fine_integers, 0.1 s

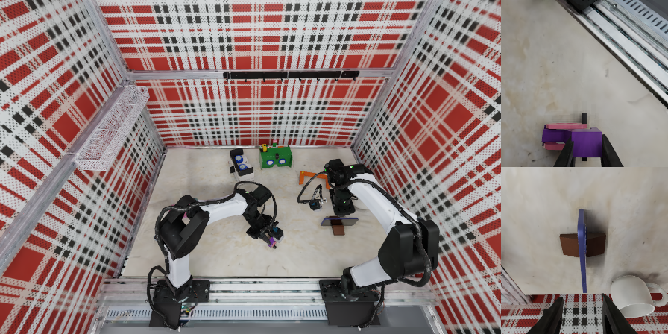R 256 -304 147, 2 -26 -97, 100 -1 2, 34. L 167 -26 74, -40 -53 -75, -77 64 -4, 25. Camera -122 51 885, 63 0 -77, 0 -100 0
25620,-30430,14712,20848,20625,-2529,3399,16702,-2624,7366,10249,-22409,4462,2481

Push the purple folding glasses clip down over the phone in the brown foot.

25600,-30436,14685,20842,20641,-2540,3422,15404,-1836,7333,10154,-21768,3954,1216
